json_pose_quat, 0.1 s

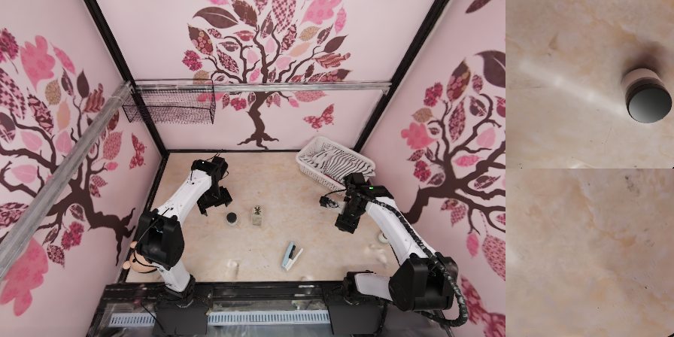R 241 -315 140, 16 -9 -98, 85 -50 18, 82. L 289 202 149, -2 2 -100, 46 -89 -2, 82. Camera -116 58 897, 63 -1 -77, -1 -100 0
{"right": {"position": [0.241, -0.315, 0.140], "rotation": [0.077, 0.865, 0.493, 0.048], "gripper": 0.082}, "left": {"position": [0.289, 0.202, 0.149], "rotation": [0.010, -0.971, -0.238, 0.008], "gripper": 0.082}}

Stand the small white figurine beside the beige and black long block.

{"right": {"position": [0.232, -0.397, 0.135], "rotation": [0.104, 0.812, 0.569, -0.074], "gripper": 0.083}, "left": {"position": [0.284, 0.205, 0.157], "rotation": [0.006, -0.972, -0.233, 0.006], "gripper": 0.083}}
